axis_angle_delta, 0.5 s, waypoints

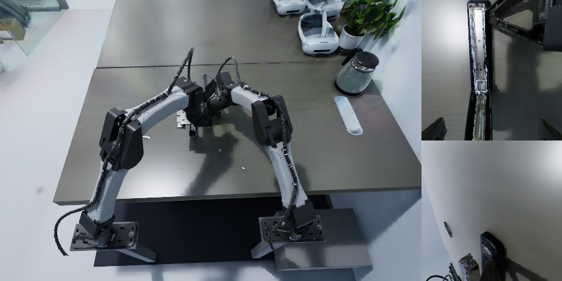R 481 2 20, -1 79 -61, 0 -61 -79, 0. L 380 7 81, 19 -2 -98, 0 -100 2, 86. Camera -150 -26 833, 52 -2 -85, -4 -100 1

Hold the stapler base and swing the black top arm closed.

right position: -0.1 -0.2 -0.5; rotation: -0.55 0.64 -0.53 1.0; gripper: 0.0
left position: -2.8 1.0 1.9; rotation: 0.08 -1.00 0.05 23.0
